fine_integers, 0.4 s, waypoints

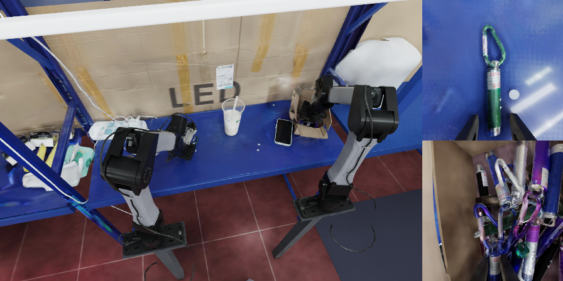R 386 -393 46, 41 3 -91, -55 -79 -27, 13. L 325 153 16, 38 -26 -89, -57 -82 0, 36. Camera -248 159 815, 61 -12 -79, -19 -98 -1
38621,-39342,4597,-27725,9337,-5767,1251,32459,15273,1610,27904,-8630,6777,3591

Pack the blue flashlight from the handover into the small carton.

38598,-39386,4614,-27824,9284,-5774,2274,32395,15321,1542,27838,-8801,6751,0
